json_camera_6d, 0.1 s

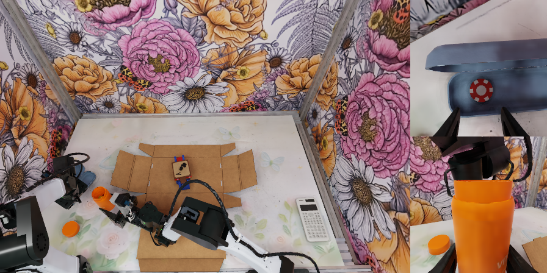R -342 231 836, -92 -37 12, 37 -73 58, 53. L -511 229 921, -37 37 85, 48 -71 52, 46. Camera 897, 0 -63 -77
{"right": {"position": [-0.342, 0.231, 0.836], "rotation": [0.130, -0.577, -0.806, 0.367, -0.727, 0.580], "gripper": 0.053}, "left": {"position": [-0.511, 0.229, 0.921], "rotation": [-0.791, -0.606, -0.087, 0.484, -0.705, 0.518], "gripper": 0.046}}

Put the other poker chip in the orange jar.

{"right": {"position": [-0.342, 0.231, 0.836], "rotation": [0.131, -0.577, -0.806, 0.368, -0.727, 0.580], "gripper": 0.012}, "left": {"position": [-0.518, 0.228, 0.930], "rotation": [-0.800, -0.595, -0.074, 0.471, -0.700, 0.536], "gripper": 0.046}}
